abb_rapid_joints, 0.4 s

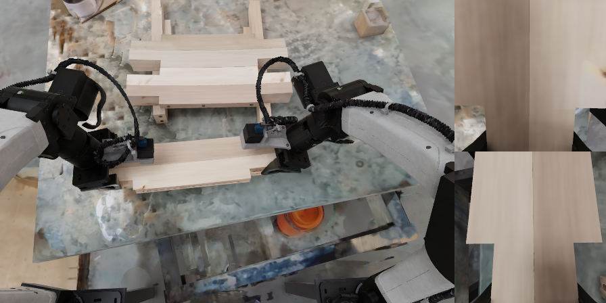R joints 19 103 68 -50 -36 -73, 284 -99 80, -12 59 -80, 99 9 -9, 56. L joints -12 92 66 -65 13 72, 258 207 99, -6 -22 -97, -99 -9 8, 56. Camera 56 6 723, 36 -4 -93, -4 -100 3
T_ROB_R: MoveAbsJ [18.6,103.1,68.1,-49.8,-36.4,-73.2], vmax, fine, tool0;
T_ROB_R: g_MoveTo 55.7;
T_ROB_L: MoveAbsJ [-12.1,92.1,66.4,-65.4,13.0,72.3], vmax, fine, tool0;
T_ROB_L: g_MoveTo 55.8;

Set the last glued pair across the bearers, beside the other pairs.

T_ROB_R: MoveAbsJ [14.0,97.4,66.3,-49.8,-35.4,-74.4], vmax, fine, tool0;
T_ROB_R: g_MoveTo 43.6;
T_ROB_L: MoveAbsJ [-15.0,96.3,71.8,-62.3,14.2,73.4], vmax, fine, tool0;
T_ROB_L: g_MoveTo 43.6;
